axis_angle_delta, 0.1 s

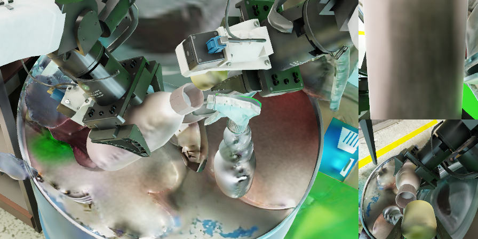R 296 -48 325, 11 62 -78, 77 44 46, 37. L 293 22 183, -1 -62 -78, 99 -10 7, 75. Camera -116 -36 784, 58 3 -81, 18 -98 10

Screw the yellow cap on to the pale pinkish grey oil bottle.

right position: 0.8 -0.6 0.5; rotation: -0.62 -0.63 0.47 7.0; gripper: 0.0
left position: 0.6 0.5 0.4; rotation: 0.93 -0.20 0.31 4.8; gripper: 3.5
